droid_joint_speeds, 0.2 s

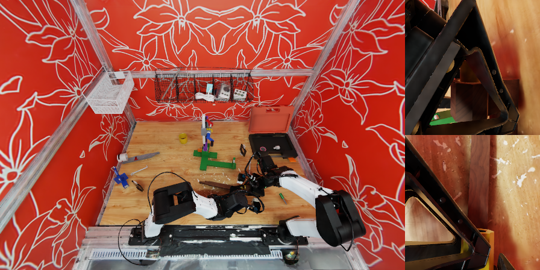R joints 17 77 37 -38 -28 -61, 205 -162 43, 6 51 -86, 99 -17 -3, 48. L joints -76 113 52 29 -35 59, 204 -134 57, 72 -54 -44, -47 9 -88, 24. Camera -138 59 881, 65 1 -76, 0 -100 -1

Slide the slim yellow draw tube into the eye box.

[-0.17, -0.19, 0.26, -0.54, 0.02, 0.03, 0.50, -0.01, 0.00, 0.00, 0.00, 0.00, -0.01, 0.86]
